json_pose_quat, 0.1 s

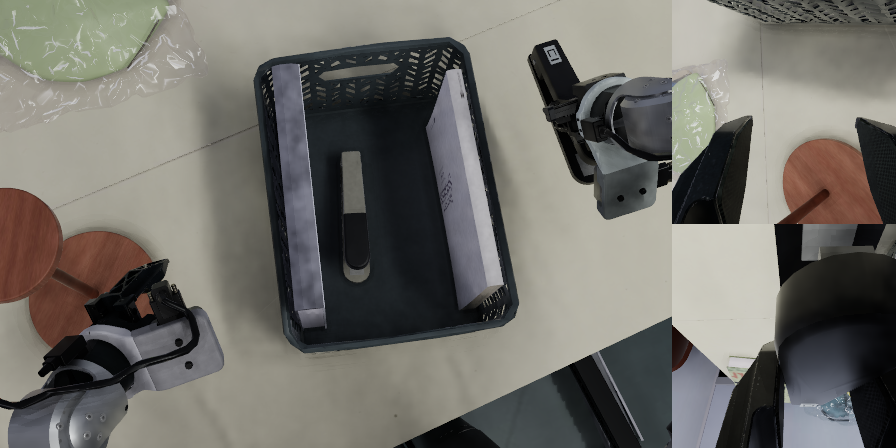R 333 -287 158, 44 -11 -89, 10 99 -8, 29. L 308 126 182, 48 -53 -70, -81 4 -58, 49. Camera 151 37 833, 24 -10 -97, -39 -92 0
{"right": {"position": [0.333, -0.287, 0.158], "rotation": [0.227, 0.041, 0.972, -0.048], "gripper": 0.029}, "left": {"position": [0.308, 0.126, 0.182], "rotation": [0.021, -0.574, 0.721, -0.388], "gripper": 0.049}}

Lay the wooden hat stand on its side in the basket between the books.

{"right": {"position": [0.341, -0.260, 0.182], "rotation": [0.232, 0.051, 0.970, -0.060], "gripper": 0.013}, "left": {"position": [0.310, 0.139, 0.183], "rotation": [0.006, -0.597, 0.686, -0.416], "gripper": 0.055}}
